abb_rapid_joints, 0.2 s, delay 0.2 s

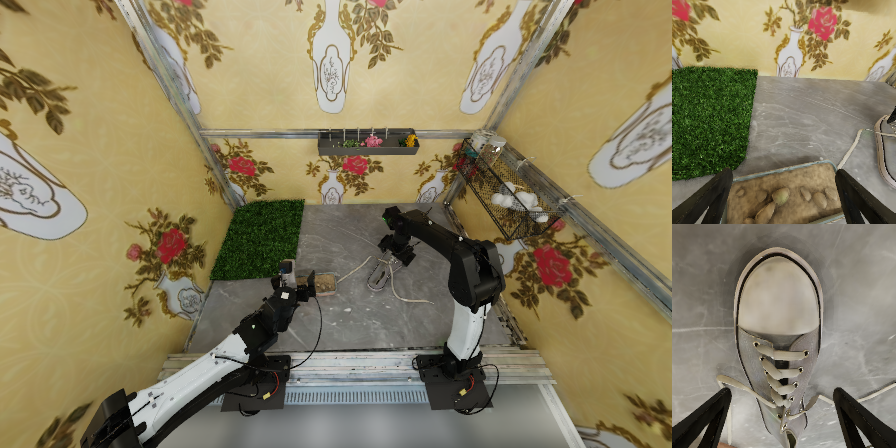R joints 18 116 92 -65 2 63, 367 -184 69, 3 -3 -100, -70 -71 0, 91. L joints -45 43 16 4 -32 -20, 257 179 157, 93 -16 -32, -13 -98 12, 92. Camera -51 52 789, 64 0 -77, -1 -100 -1
T_ROB_R: MoveAbsJ [17.6,115.7,91.6,-65.1,1.7,63.3], vmax, fine, tool0;
T_ROB_R: g_MoveTo 90.9;
T_ROB_L: MoveAbsJ [-45.5,42.7,15.9,4.1,-31.8,-19.9], vmax, fine, tool0;
T_ROB_L: g_MoveTo 92.2;

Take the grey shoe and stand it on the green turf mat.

T_ROB_R: MoveAbsJ [17.8,119.6,86.1,-56.7,-0.5,61.8], vmax, fine, tool0;
T_ROB_R: g_MoveTo 91.8;
